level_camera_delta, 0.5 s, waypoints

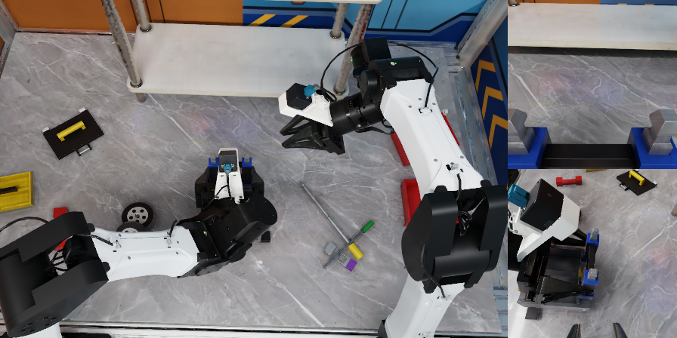R 77 689 395, -81 58 -5, -6 0 100, 23. L -28 796 376, -1 36 93, 100 0 1, 83. Camera 890, 2 90 43, 100 -2 0

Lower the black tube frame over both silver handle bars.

R500500500500500500501 L500502499499500500512
